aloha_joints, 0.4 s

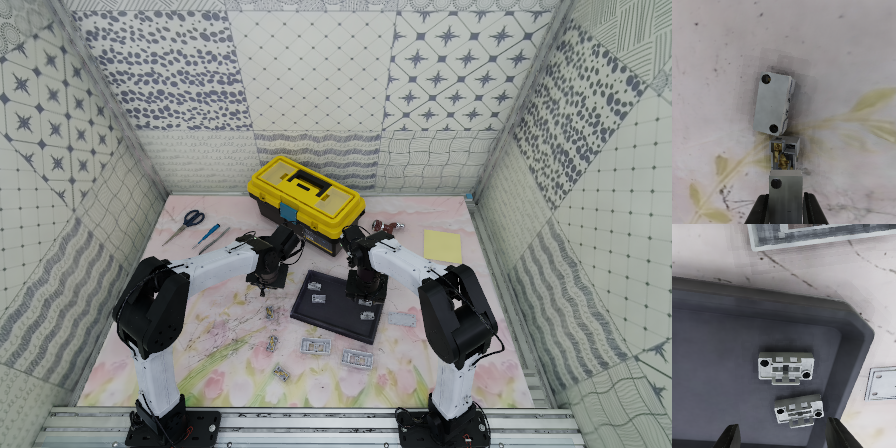R joints 28 107 76 -59 0 39, 298 -141 63, 0 0 -100, -17 -99 -1, 48. L joints -33 111 78 -47 -20 -24, 361 134 51, 29 17 -94, -10 -97 -21, 20. Camera -109 -63 886, 63 0 -77, 0 -100 0
[-0.575, 1.944, 1.368, -0.823, -0.346, -0.423, 0.22, 0.492, 1.860, 1.334, -1.038, 0.002, 0.672, 0.55]

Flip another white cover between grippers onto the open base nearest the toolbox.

[-0.560, 1.974, 1.373, -0.791, -0.350, -0.424, 0.09, 0.469, 1.900, 1.372, -1.049, 0.002, 0.714, 0.54]
